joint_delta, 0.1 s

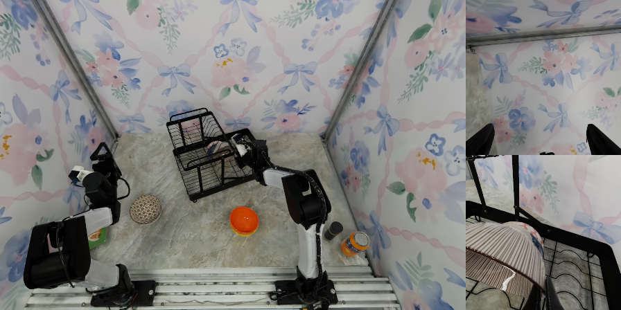R joints 19 120 74 25 -15 -16, 539 -73 130, 77 54 -35, 61 -77 16, 5. L joints 13 84 30 59 -5 -84, 413 412 247, 95 30 9, -6 -12 99, 93. Camera -125 -42 895, 64 -2 -77, -1 -100 2

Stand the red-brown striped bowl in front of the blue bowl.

R516567523560521495495
